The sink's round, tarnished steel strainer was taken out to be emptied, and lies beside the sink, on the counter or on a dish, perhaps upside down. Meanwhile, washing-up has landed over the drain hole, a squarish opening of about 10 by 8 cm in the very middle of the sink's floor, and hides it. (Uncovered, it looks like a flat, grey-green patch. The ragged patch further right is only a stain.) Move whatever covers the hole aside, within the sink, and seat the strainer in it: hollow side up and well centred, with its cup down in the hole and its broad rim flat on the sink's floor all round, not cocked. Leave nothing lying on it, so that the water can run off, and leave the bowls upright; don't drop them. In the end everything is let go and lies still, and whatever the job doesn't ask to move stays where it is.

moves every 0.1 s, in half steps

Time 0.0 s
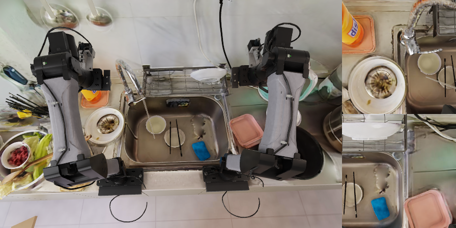C562 R563637359498587550600501502092 L428638355500586551600499503092

R488528497496498502500
R476556494494498504500
R472564494494498504500
R468560496498498504500
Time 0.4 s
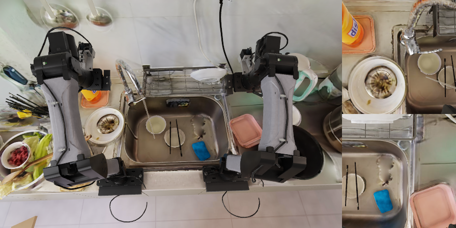C562 R560648357495590543600503505092 L428638355500586551600499503092

R470554502502500504500
R466562502500500506500
R476544504
R476544504502502504485
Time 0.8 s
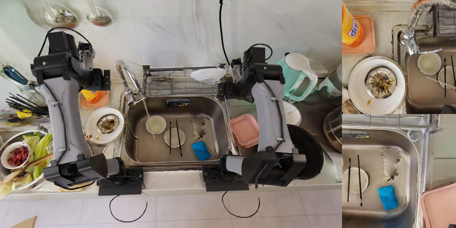C562 R555660356492592538600506507085 L428638355500586551600499503092

R472550504504502506485
R466566500500502506492
R474548500500502506500
R474546504502502506489
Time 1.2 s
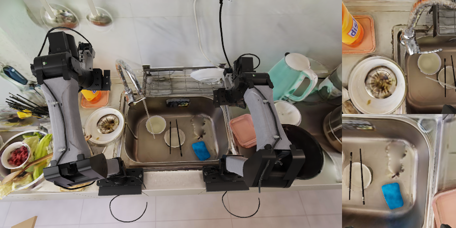C562 R551669355490593534599508507075 L428638355500586551600499503092

R470550506501502508489
R462570499495500508494
R470550502497500508500
R470552506497500508489
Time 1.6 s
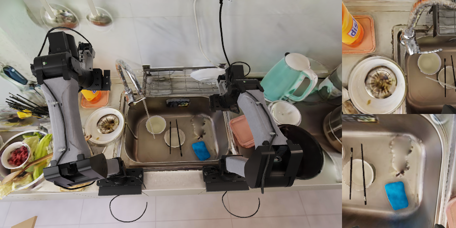C562 R547679354488594531599510508064 L428638355500586551600499503092

R466562506495500510489
R458580499491498511494
R466562500491500509500
R466560504493500510488
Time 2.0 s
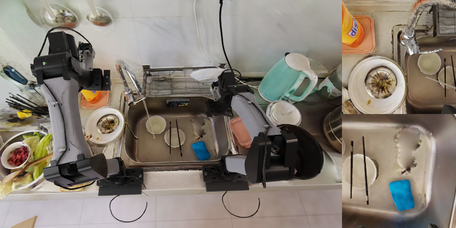C562 R543690353485595526599513509053 L428638355500586551600499503092

R462562505495500512488
R456580499489500511494
R464562498491500509500
R464560502493500512488
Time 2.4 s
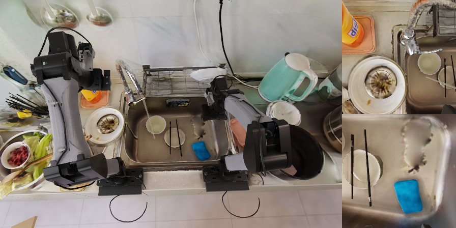C562 R538701352482596520598516510042 L428638355500586551600499503092

R462564501493500512488
R456580497489498513494
R464564496489500511500
R464560498491500511493
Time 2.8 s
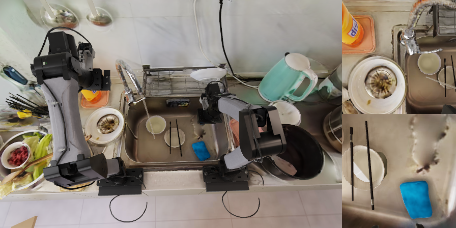C562 R533712352478597514597520510032 L428638355500586551600499503092

R460562499493500512493
R454580493489498511500
R463564489489498511500
R464562494489500511500
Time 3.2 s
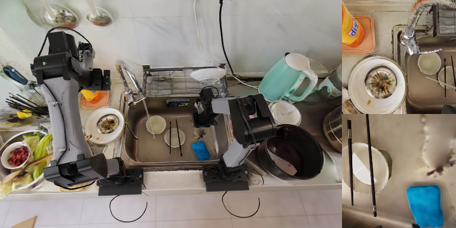C562 R529723351475597509597524511027 L428638355500586551600499503092

R462562497491500511500
R458572491487498511500
R463562487487498511500
R468548492491500511500
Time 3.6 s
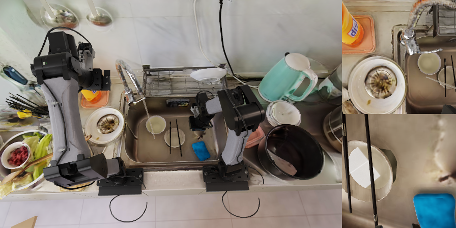C562 R524733350472596503596527511027 L428638355500586551600499503092

R472538498493500512500
R474534498493500510500
R476530494491500507500
R476522498493500508500
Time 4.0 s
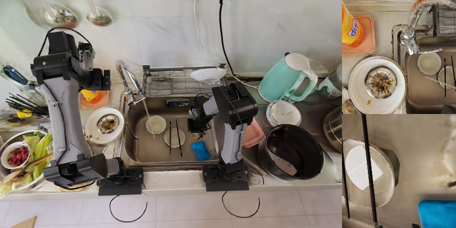C562 R522739349470595500595530511027 L428638355500586551600499503092

R478516503495500508500
R480516503495500508500
R480516501494500506500
R480518497494500506500
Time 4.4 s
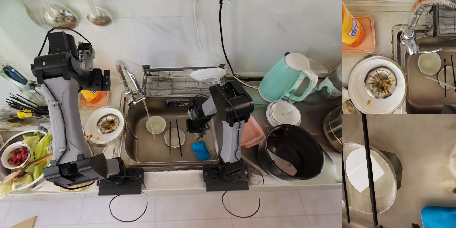C562 R521742350469595499594531511027 L428638355500586551600499503092

R482512497494500506500
R486508495494500506500
R488504497494502504500
R490502497494502504500
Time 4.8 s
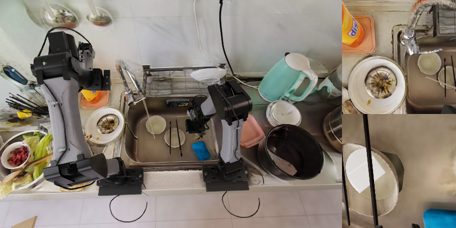C562 R520743350468595499594532511027 L428638355500586551600499503092

R490502495494502504500
R490502493494500504500
R492502493494500504500
R492502493494500504500
R492502493494500504500
R492504493494500504500
R492502493494500504500
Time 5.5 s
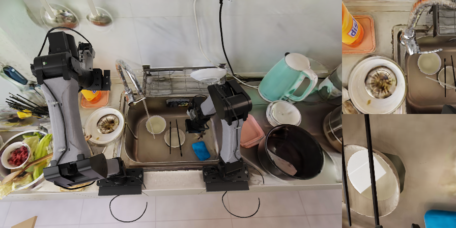C562 R520743350467595499594533511027 L428638355500586551600499503092

R494502494
R494502494
R494502494
R496502494
R496502494
R496502494
R496502494
R496502494
R496502494
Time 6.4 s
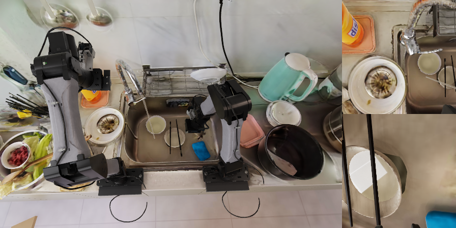C562 R519743350466594499594533511027 L428638355500586551600499503092

R496502494
R496502494
R498502494
R498502494
R498502494
R496502494
R489530491
R483558489
R483556489
R478556499
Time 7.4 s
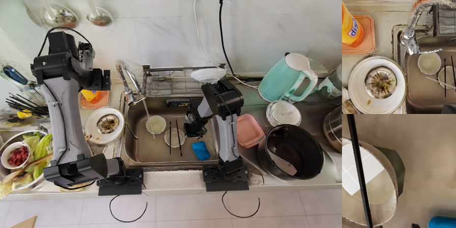C562 R518751347468594494594533511027 L428638355500586551600499503092

R473554512506504502500
R469560512506504502500
R472560506504502502500
R479538509506504502500
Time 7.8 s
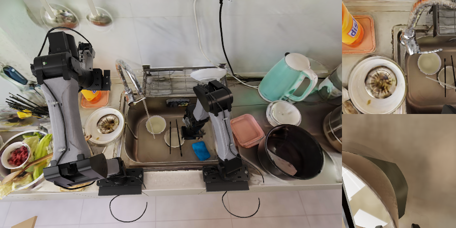C562 R514761346468594494594533511027 L428638355500586551600499503092

R487518513506504502500
R493502514506504502500
R495500508
R498500504
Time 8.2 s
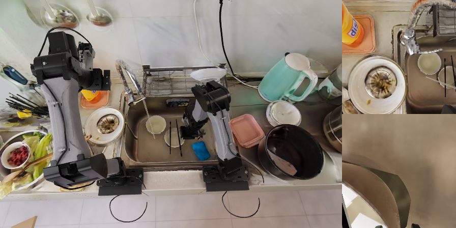C562 R513762348467594497594534511027 L428638355500586551600499503092

R498500500500500500473
R498502500500500500474
R498502500500500500491
R500502494
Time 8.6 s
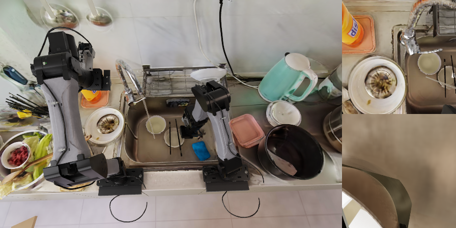C562 R513762349466594498594534510005 L428638355500586551600499503092

R500500494
R500500494
R500488494
R500474496
R500462496
R500450496
R500440498
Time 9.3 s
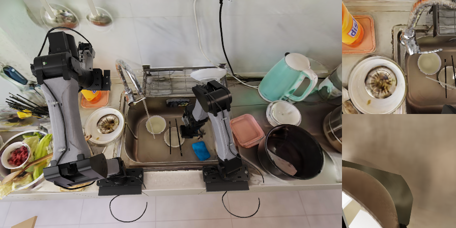C562 R513759349466594497594534510005 L428638355500586551600499503092

R500440496
R503454492
R505470486
R505480484
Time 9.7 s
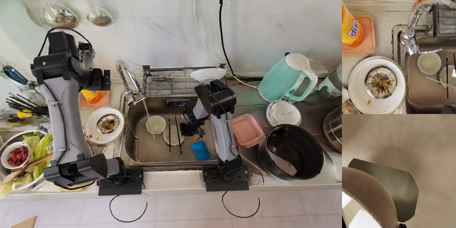C562 R512754350466594498593534511005 L428638355500586551600499503092

R505484486
R503482490
R503482492
R502482494
R502482494
R502482494
R502482494
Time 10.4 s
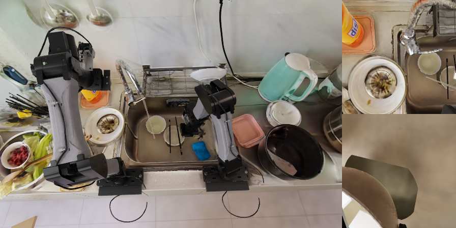C562 R513754349466594497594534510005 L428638355500586551600499503092

R502482494
R500484496
R500488498
R500496498
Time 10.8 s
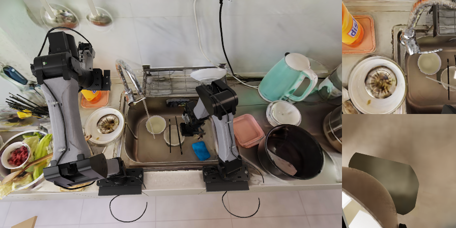C562 R513752349466594497593534510005 L428638355500586551600499503092

hold
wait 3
R492498495500490500496
R482498495500480500496
R472496496500466500496
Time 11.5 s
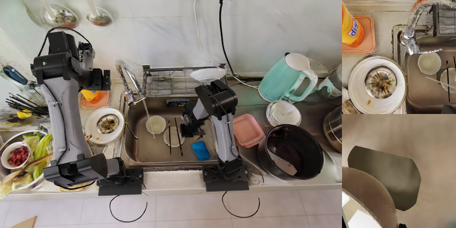C562 R512752347467594494593533514005 L428638355500586551600499503092

R466496502502458500496
R462496505504454502496
R464502496502452502496
R467506486498452500496
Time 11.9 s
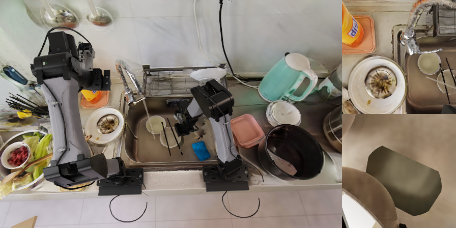C562 R506750348468594491588533535005 L428638355500586551600499503092

R467510482494452498496
R467516478494452498496
R470520474492450497496
R472520470490450495496
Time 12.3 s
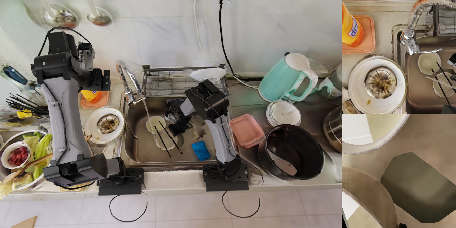C562 R499749347470594485577533554005 L428638355500586551600499503092

R472520470490450495496
R470520472492452495496
R472520470492452495496
R474522468492452493496
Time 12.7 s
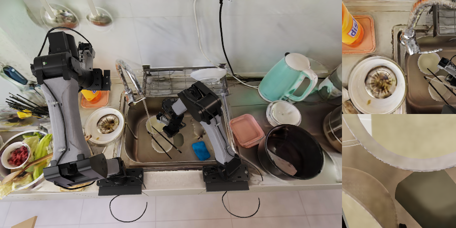C562 R491749345474594479562533571005 L428638355500586551600499503092

R474522470492452493496
R474522470492452493496
R476524468493452491496
R476524466491452491496
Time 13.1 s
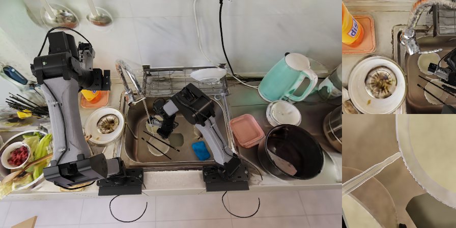C562 R483749343479595475544532584005 L428638355500586551600499503092

R480524467491454489496
R494524470491464489496
R506532474491472489496
R514538477491480489496
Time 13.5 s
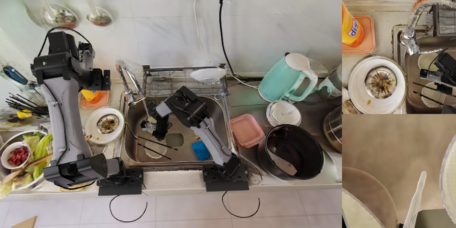C562 R478750341484595472530532590005 L428638355500586551600499503092

R513542481493484489496
R515540483493488489496
R513538485493492491496
R515538489495494492496
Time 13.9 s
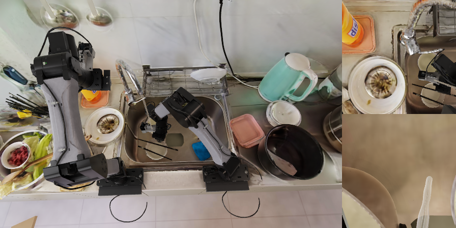C562 R478753340487594470526532591005 L428638355500586551600499503092

R515540491495496492496
R515542491494496494496
R511540493494496494496
R508534495496496496496
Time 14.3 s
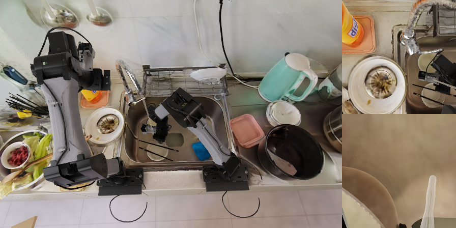C562 R479755339488594469527533590005 L428638355500586551600499503092

R506528498496496496496
R506524498498496496522
R506524498498496496522
R508526497496496496516
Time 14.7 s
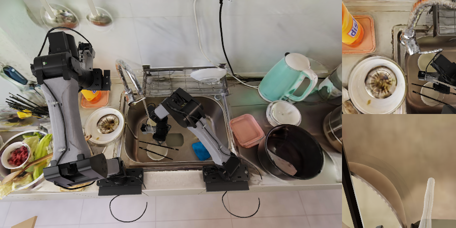C562 R479755339488594469527533591025 L428638355500586551600499503092

R508526495496496496500
R508526495496496496500
R510526495496496496500
R510526495496496496500
R510526495496496496500
R510526495496498496500
R510526495496498496500
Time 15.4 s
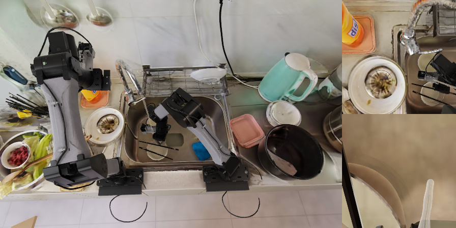C562 R479755339488594469526533591025 L428638355500586551600499503092

R511524493496498496500
R508524495496498496500
R508522495
R508522495
